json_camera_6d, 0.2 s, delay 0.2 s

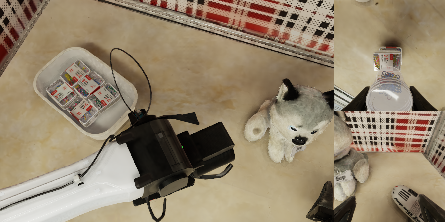R 362 168 657, 35 -74 57, 93 31 -18, 90. L -19 126 628, -6 25 96, 94 -31 14, 55. Camera 782, 0 -41 -91
{"right": {"position": [0.362, 0.168, 0.657], "rotation": [0.039, -0.596, -0.802, 0.934, 0.306, -0.182], "gripper": 0.090}, "left": {"position": [-0.019, 0.126, 0.628], "rotation": [-0.336, -0.916, 0.220, 0.940, -0.311, 0.143], "gripper": 0.055}}

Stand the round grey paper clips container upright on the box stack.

{"right": {"position": [0.362, 0.168, 0.657], "rotation": [0.039, -0.595, -0.803, 0.934, 0.306, -0.182], "gripper": 0.090}, "left": {"position": [-0.024, 0.126, 0.669], "rotation": [-0.327, -0.921, 0.214, 0.943, -0.304, 0.134], "gripper": 0.044}}
